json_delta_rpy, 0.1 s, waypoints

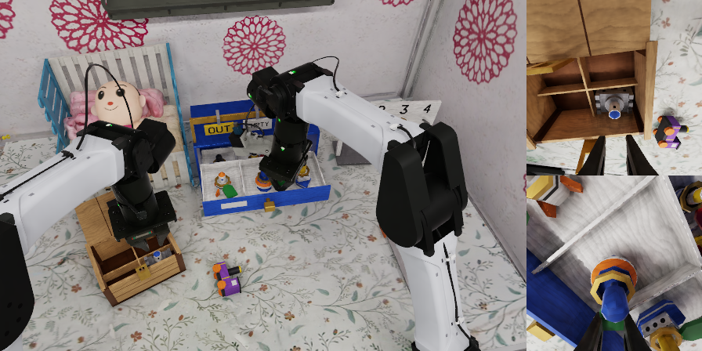R 388 -127 124, 7 7 -100, 80 -59 2, 21. L 309 130 102, -2 0 -100, 25 -97 -1, 21. Camera -119 2 745, 65 -12 -76, -18 -98 0

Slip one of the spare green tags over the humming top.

{"right": {"position": {"x": 0.0, "y": -0.3, "z": -0.2}, "rotation": {"roll": 0.2, "pitch": -0.4, "yaw": 0.1}, "grip": 0.37}, "left": {"position": {"x": 0.2, "y": 0.2, "z": 0.4}, "rotation": {"roll": -0.1, "pitch": -0.1, "yaw": 0.4}}}
